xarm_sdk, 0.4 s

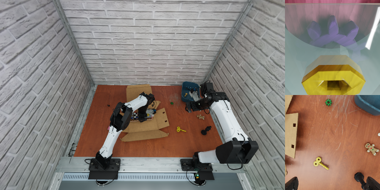R 311 -290 231, 35 8 -93, 23 -97 0, 94. L 351 71 28, -2 18 -98, -99 -11 0, 85. Camera -124 64 901, 63 -1 -78, 0 -100 1
right.set_servo_cartesian([311.4, -290.0, 231.4, -179.8, -21.3, 13.0])
right.set_gripper_position(850)
left.set_servo_cartesian([351.0, 71.3, 27.8, -179.8, 10.6, -83.5])
left.set_gripper_position(767)

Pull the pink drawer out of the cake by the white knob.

right.set_servo_cartesian([324.0, -232.6, 198.4, -180.2, -21.1, 32.3])
left.set_servo_cartesian([352.9, 76.5, 77.7, -179.5, 9.6, -82.4])
left.set_gripper_position(768)
